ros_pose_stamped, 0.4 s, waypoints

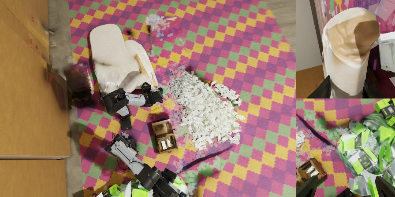R 184 -335 313, 38 -29 -88, -62 -78 -1, 92. L 190 320 75, 3 89 -45, -1 -45 -89, 48. Camera 107 -188 1292, 6 32 -95, 98 -20 0
right_pose: {position: {x: 0.1844, y: -0.3352, z: 0.3135}, orientation: {x: 0.915, y: -0.320, z: 0.233, w: 0.077}}
right_gripper: {position: 0.0922}
left_pose: {position: {x: 0.1897, y: 0.3201, z: 0.0745}, orientation: {x: -0.852, y: 0.013, z: -0.012, w: 0.524}}
left_gripper: {position: 0.0480}

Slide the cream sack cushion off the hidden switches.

right_pose: {position: {x: 0.1843, y: -0.3351, z: 0.3133}, orientation: {x: 0.915, y: -0.320, z: 0.233, w: 0.077}}
left_pose: {position: {x: 0.2293, y: 0.3999, z: 0.0681}, orientation: {x: -0.852, y: -0.065, z: 0.047, w: 0.518}}
left_gripper: {position: 0.0074}
